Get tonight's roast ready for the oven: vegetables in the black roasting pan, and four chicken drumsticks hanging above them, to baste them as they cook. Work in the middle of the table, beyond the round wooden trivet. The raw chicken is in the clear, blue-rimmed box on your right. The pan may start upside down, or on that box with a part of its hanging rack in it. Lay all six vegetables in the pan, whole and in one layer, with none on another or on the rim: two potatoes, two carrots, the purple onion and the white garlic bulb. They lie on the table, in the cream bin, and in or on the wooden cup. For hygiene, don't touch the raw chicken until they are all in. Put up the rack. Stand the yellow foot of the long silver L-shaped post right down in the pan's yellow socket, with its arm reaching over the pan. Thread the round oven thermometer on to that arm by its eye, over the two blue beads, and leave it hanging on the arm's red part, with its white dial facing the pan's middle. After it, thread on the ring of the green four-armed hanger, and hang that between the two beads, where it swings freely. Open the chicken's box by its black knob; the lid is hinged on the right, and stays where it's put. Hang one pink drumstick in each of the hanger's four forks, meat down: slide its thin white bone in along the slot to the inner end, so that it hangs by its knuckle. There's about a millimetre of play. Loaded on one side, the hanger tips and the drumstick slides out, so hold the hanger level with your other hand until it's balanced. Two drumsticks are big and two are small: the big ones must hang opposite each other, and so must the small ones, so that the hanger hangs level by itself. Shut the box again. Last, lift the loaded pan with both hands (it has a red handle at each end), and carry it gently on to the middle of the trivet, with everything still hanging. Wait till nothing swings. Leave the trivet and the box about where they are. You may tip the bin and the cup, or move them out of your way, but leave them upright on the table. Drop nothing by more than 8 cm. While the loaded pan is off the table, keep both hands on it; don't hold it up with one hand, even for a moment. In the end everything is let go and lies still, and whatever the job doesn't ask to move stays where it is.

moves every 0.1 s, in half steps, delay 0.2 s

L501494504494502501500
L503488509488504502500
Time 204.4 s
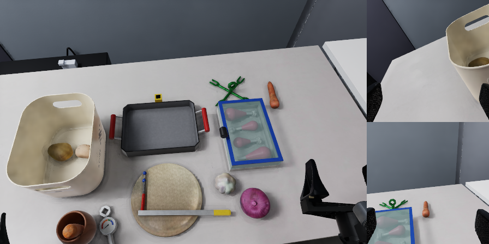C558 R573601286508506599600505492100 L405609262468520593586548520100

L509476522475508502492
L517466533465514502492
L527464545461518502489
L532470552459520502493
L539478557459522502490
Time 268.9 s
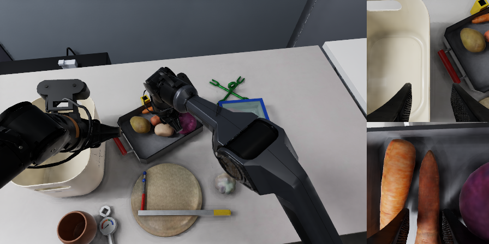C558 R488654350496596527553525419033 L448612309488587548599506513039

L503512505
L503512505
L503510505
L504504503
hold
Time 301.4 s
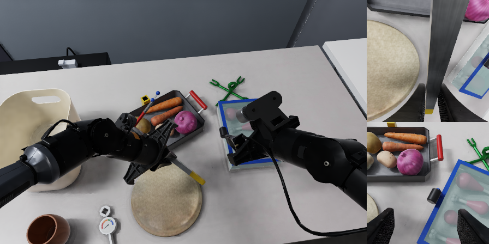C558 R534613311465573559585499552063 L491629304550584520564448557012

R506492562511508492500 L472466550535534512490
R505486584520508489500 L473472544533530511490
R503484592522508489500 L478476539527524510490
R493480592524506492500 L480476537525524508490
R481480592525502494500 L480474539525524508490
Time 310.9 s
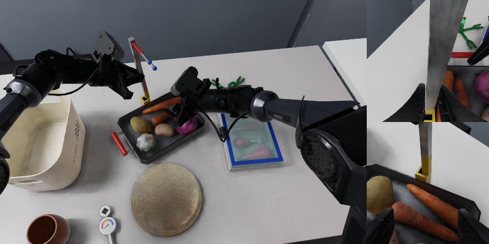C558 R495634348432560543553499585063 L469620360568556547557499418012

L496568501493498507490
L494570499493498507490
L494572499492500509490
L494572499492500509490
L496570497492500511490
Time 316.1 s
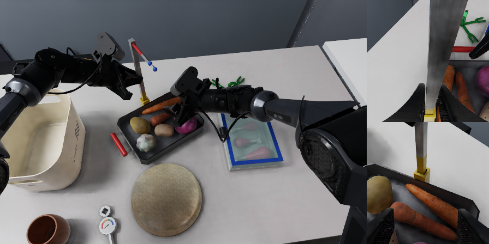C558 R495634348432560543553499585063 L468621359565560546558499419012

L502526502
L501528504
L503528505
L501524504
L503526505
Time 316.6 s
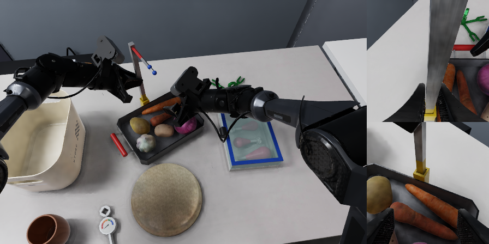C558 R495634348432560543553499585063 L468623359565559547559500419012

L503528505
L503528507
L503528507
L503526507
L503524507
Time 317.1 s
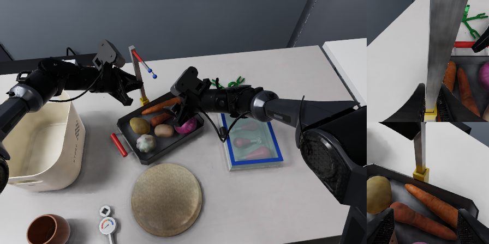C558 R495634348432560543553499585063 L468626359565559547558500419012

L503520505
L503516505
L503514505
L503512507
L503512507
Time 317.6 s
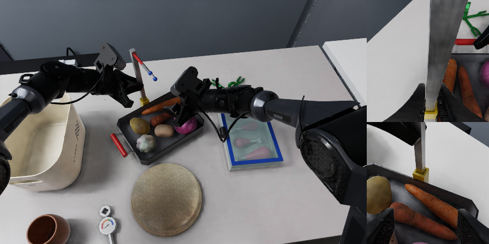C558 R495634348432560543553499585063 L468627359565559547559500419012

L503510505
L503504505
L504498503
L504496501
L504496501
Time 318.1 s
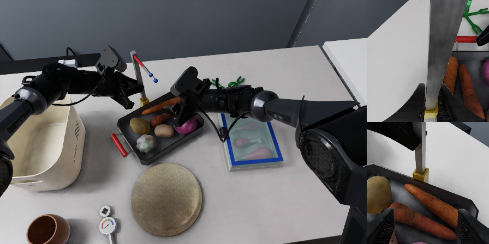C558 R495634348432560543553499585063 L468630359565560546559499419012

L504496501
L504496501
L502496500
L502496500
L502496500
L502496500
hold
R492502485499500496500 L502498500500502498523
R485504467499502494500 L502498500500500498523
R477506444498504489500 L496494497500500500517
R469504426496504487500 L485498492
R470500422498506488500 L480496489
R468500424498510486500 L465486480
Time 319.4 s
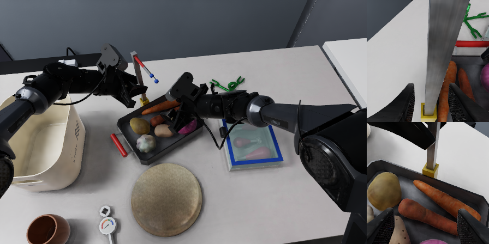C558 R491635341435563542553498584063 L469628359566558547559499419033

R465500426499514484500 L450478474
R473498441498512486500 L448478471
R471494455500518486500 L452482474
R463490464502524486500 L459488475
R454488472505532483500 L473498479
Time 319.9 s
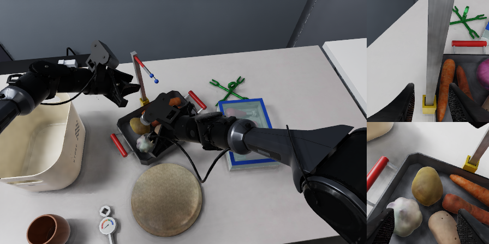C558 R482636326443570544556494582063 L463622357565558549560500420033

R444480481503538482500 L482506483
R449492467493536479500 L486510488
R458514447482532473500 L488512488
R476522450481524477500 L487510490
R483524441479516476500 L487510490
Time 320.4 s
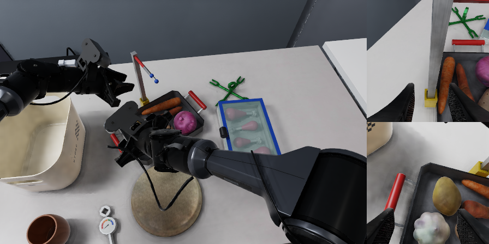C558 R469633319463575554572487568063 L461621355566558549560500420033

R485524431477510478500 L489508492
R482524420475508478500 L493506495
R483522414473504479504 L496502497
R484522410473500479505
R486520409473498481500
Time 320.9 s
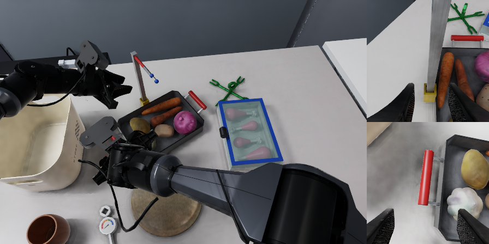C558 R464637306478587544575487564063 L460622354565559547559499420033

R489518407473496481500
R491516405473494481500
R491514405473492481500
R494512410474490484505
R499510419476490486505
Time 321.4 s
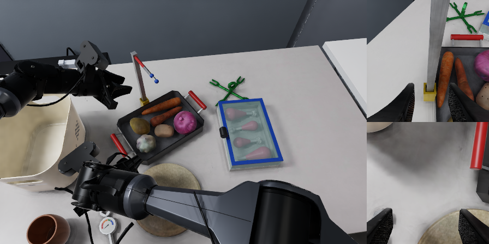C558 R460639287486595527572491569066 L460622354565559547559499419033

R501506431480492489500
R501504443483494489500
R501504454487494490500
R504504464489496492500
R505504470491496492500
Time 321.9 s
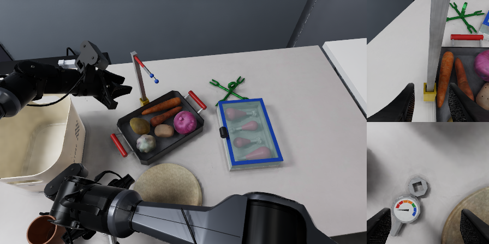C558 R458640275491599515568495573069 L460622354565559547559499419033

R504502474491496494500
R504502476493496495500
R504502476493496493500
R504504474493496493500
R504504476493496495500
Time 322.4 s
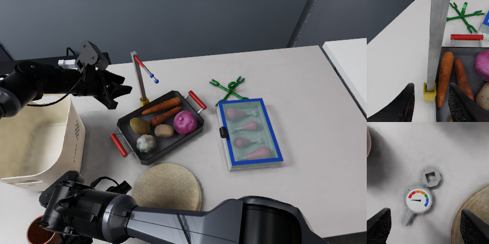C558 R458640271493599510566497575069 L460622354565559547559499419033

R505502483495496495500
R504502486
R505502493
R505502493
R505502495
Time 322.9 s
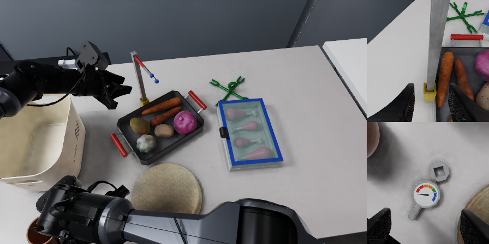C558 R457640268494599508565498576069 L460622354565559547559499419033

R505502495
R505502495
R503502496
hold
hold
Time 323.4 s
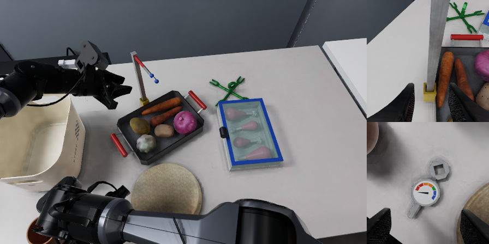C558 R458640268495600508565498576069 L460622354565559547559499419033

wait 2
R500512500
R500522500
R500540500498498498491
R500550500498498498491
R500552500498498500494
R500538502
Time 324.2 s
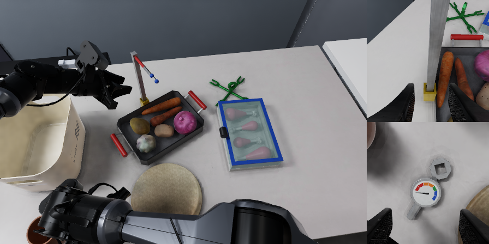C558 R458645268497600507564497577063 L460622354565559547559499419033

R498530502
R497526504
R497526504
R499526504
R499524504
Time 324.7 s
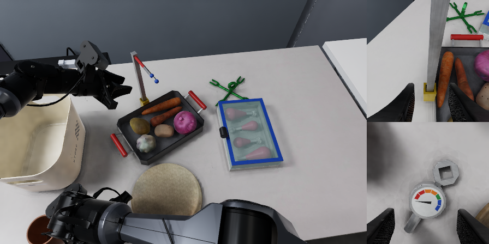C558 R458651268497600506564498577062 L460622354565559547559499419033

R501522504
R501522504
R501516504
R501510504
R501506504500500500460
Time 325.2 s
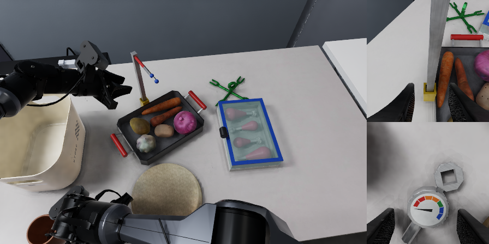C558 R458654268497600506564498577062 L460622354565559547559499419033

R501506504500500500460
R501506504500500500460
R502504502500500500461
R502504502500500500461
R502504502500500500461
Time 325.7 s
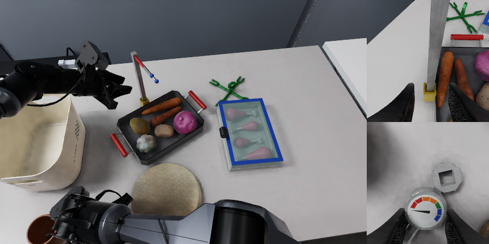C558 R458655268497600506563498577039 L460622354565559547559499419033

R500504502
R500504502
R502504502
R502504502
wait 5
R502484500 L490490488499496504500
R502468500 L481478479498492510500
R507444507508498503490 L460460461499482520500
R512422514515494506490 L443448450498472528500
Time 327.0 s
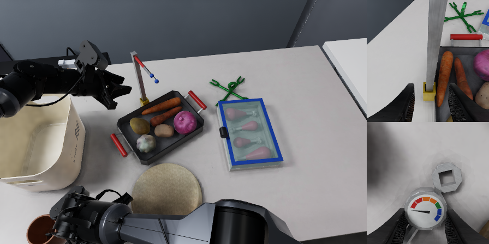C558 R458655268496600506563498578039 L459620352564560547559500419033

R518412525528490513490 L426464468499464530500
R521412536538486518490 L415484488501458529500
R512430538537482524490 L409506512504456525500
R502442539532480527490 L405516523505456521500
R492454527522484524490 L425512522506466515500
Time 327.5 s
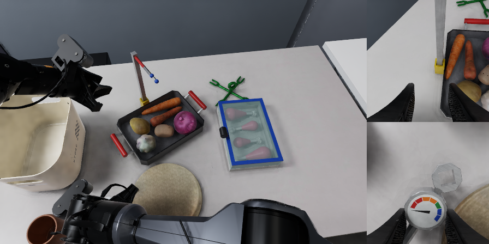C558 R463646273492598518559490580039 L448612345543570557571512431033

R483462530516484527490 L423504524510466514500
R476468537511482532490 L415498527514464514500
R477468533509484530490 L427496525514470512500
R473466540511482534490 L425486526518470513500
R470464546510482540490 L419478525524468514500
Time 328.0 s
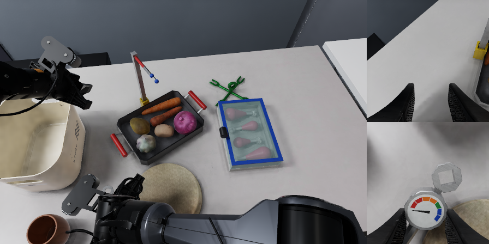C558 R463644280472592527550490586039 L432613348519571568583525451033

R474464538509484534490 L434480522521474509500
R476456547514488539490 L431468523529474509500
R479448553519488544490 L429458525535474510500
R487438569527490547490 L433440526543478507500
R494430578533490548490 L441428527550484506500
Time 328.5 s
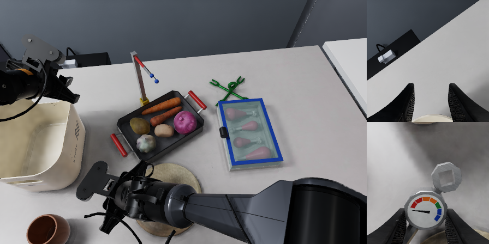C558 R461644289452583528544495590039 L420610351501561579588537470033

R503422580540496543490 L464424521550494502500
R510418579540500541490 L482424513549502498500
R507426558531502531490 L495442507537506498500
R513426555532504527490 L514448500533516493500
R520424554534506526490 L529452495532522491500
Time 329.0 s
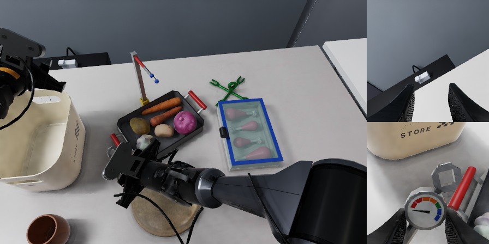C558 R465638304433562542544487589039 L413598355494536593588547487033

R518428550533506523490 L529458495526520488500
R526424551533508523490 L540464488522526489500
R532420552537510522490 L548468481520530487500
R529424545533510520490 L548476479516528488500
R535422546536512518490 L553484474512532488500
